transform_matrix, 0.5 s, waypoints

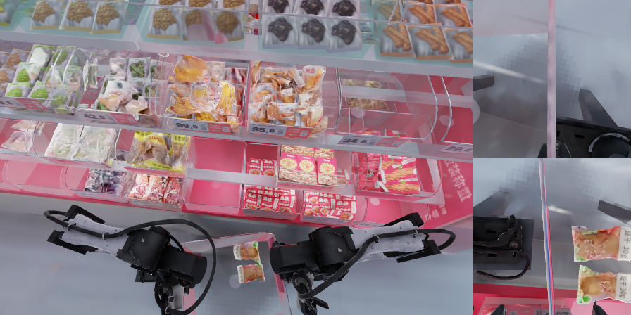R -26 -132 276, -8 16 -98, -10 98 17, 53. L -76 162 271, -35 -16 -92, -15 98 -12, 4. Camera -113 33 1025, 53 -2 -85, -1 -100 2
right matrix: -0.992 -0.101 -0.080 -0.026 -0.113 0.981 0.161 -0.132 0.062 0.168 -0.984 0.276; gripper: 0.053
left matrix: -0.926 -0.149 -0.348 -0.076 -0.097 0.982 -0.165 0.162 0.366 -0.119 -0.923 0.271; gripper: 0.004

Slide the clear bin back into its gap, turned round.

right matrix: -0.986 -0.144 -0.082 -0.028 -0.148 0.988 0.045 -0.138 0.074 0.057 -0.996 0.240; gripper: 0.052
left matrix: -0.916 -0.143 -0.374 -0.078 -0.044 0.964 -0.261 0.151 0.398 -0.223 -0.890 0.289; gripper: 0.000
